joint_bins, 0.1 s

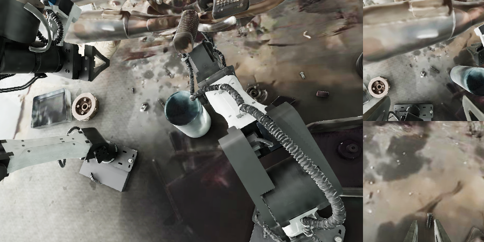R joints 46 106 63 -17 9 16, 316 6 49, 45 25 -86, 47 -88 -1, 23. L joints -26 65 92 -92 -12 -23, 197 230 315, 46 0 -89, -1 -100 -1, 94. Camera 49 -192 712, 16 37 -92, 33 -90 -30

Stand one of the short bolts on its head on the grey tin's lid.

128 128 128 127 129 129 59 128 128 128 128 128 128 255
